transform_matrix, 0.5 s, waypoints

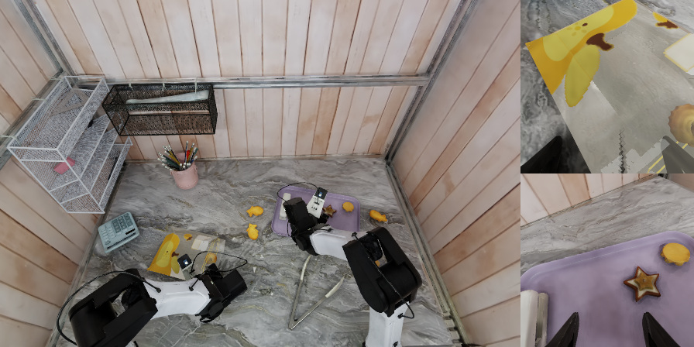R 452 -207 65, 76 -37 -53, -49 -87 -10, 58. L 247 193 16, 61 47 -64, 60 -80 -1, 93. Camera -61 -26 894, 64 0 -77, -2 -100 -2
right matrix: 0.424 -0.491 0.761 0.452 -0.336 -0.866 -0.371 -0.207 0.841 -0.098 -0.532 0.065; gripper: 0.058
left matrix: 0.516 0.602 0.610 0.247 0.376 -0.798 0.471 0.193 0.770 -0.013 -0.638 0.016; gripper: 0.093

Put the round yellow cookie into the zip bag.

right matrix: 0.207 -0.842 0.499 0.476 -0.519 -0.526 -0.674 -0.285 0.829 -0.120 -0.546 0.069; gripper: 0.059
left matrix: 0.564 0.594 0.574 0.239 0.371 -0.803 0.467 0.194 0.738 -0.051 -0.673 0.005
